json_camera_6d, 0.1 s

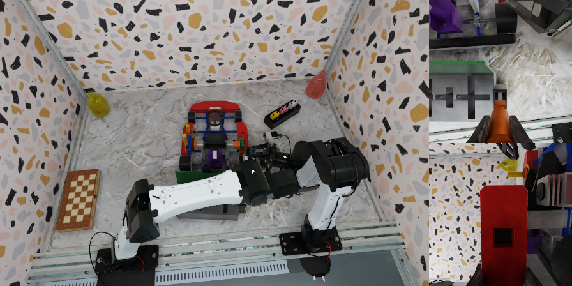R 123 36 919, -96 -22 18, 3 55 83, 36. L 95 139 780, 2 11 99, 100 5 -2, 19. Camera 910, -2 -54 -84
{"right": {"position": [0.123, 0.036, 0.919], "rotation": [0.280, -0.807, 0.520, 0.032, 0.550, 0.835], "gripper": 0.036}, "left": {"position": [0.095, 0.139, 0.780], "rotation": [0.055, -0.992, 0.111, 0.998, 0.053, -0.023], "gripper": 0.019}}

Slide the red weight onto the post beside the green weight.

{"right": {"position": [0.124, 0.034, 0.921], "rotation": [0.301, -0.804, 0.513, 0.032, 0.547, 0.837], "gripper": 0.025}, "left": {"position": [0.094, 0.137, 0.777], "rotation": [0.052, -0.993, 0.108, 0.998, 0.049, -0.029], "gripper": 0.005}}
